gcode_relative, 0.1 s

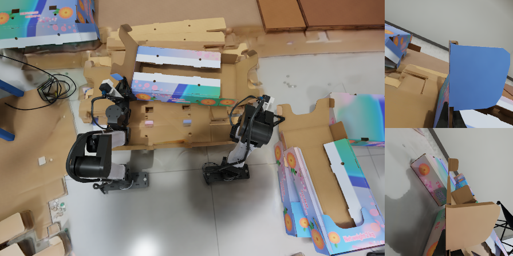R 201 -486 136, 4 -100 -2, -53 -4 85, 3. L 388 192 232, 98 -7 16, -13 -90 41, 3. Camera -151 -29 1017, 36 -6 -93, -8 -100 3

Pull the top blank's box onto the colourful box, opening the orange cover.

T1 G91 G1 X0.0 Y0.0 Z0.0 A0.0 B-0.1 C-0.1 S0.0
T2 G91 G1 X0.0 Y0.0 Z0.0 A0.0 B0.0 C0.0 S0.0
